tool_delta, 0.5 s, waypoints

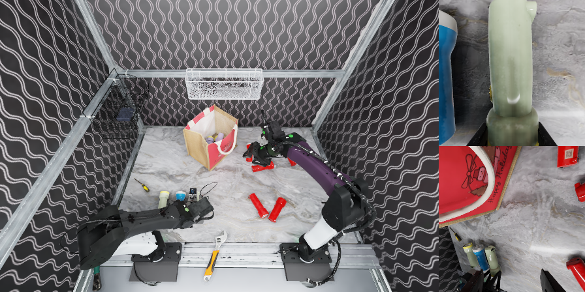R 138 684 479, -50 82 27, 80 56 -22, 56. L -119 861 287, -2 92 40, 100 2 0, 44. Camera 891, 0 78 63, 100 0 0

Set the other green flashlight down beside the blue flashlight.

R500500500 L500500500500500500518
